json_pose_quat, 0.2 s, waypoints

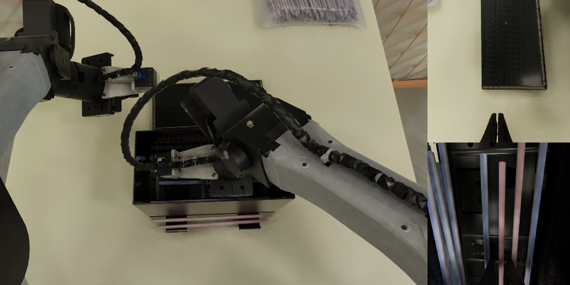R 291 4 81, 14 17 -98, 99 0 14, 13. L 449 156 85, 27 -53 -80, -94 1 -33, 4. Camera 109 35 670, 37 -4 -93, -5 -100 2
{"right": {"position": [0.291, 0.004, 0.081], "rotation": [0.012, -0.698, -0.708, -0.109], "gripper": 0.013}, "left": {"position": [0.449, 0.156, 0.085], "rotation": [0.079, 0.633, -0.708, 0.303], "gripper": 0.004}}

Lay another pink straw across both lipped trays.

{"right": {"position": [0.291, 0.004, 0.080], "rotation": [0.008, -0.699, -0.707, -0.111], "gripper": 0.004}, "left": {"rotation": [0.076, 0.637, -0.704, 0.305]}}
